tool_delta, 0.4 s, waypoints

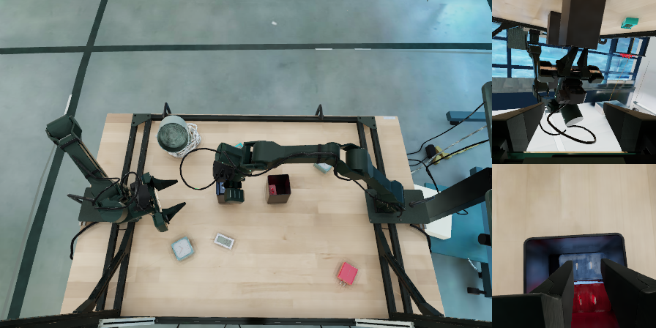R -66 947 359, -49 87 -2, -4 0 100, 20. L -204 874 292, 92 6 39, -40 14 91, 80. Camera 1056, 1 91 41, 100 -1 0

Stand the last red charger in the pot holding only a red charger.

R521501463500501500550
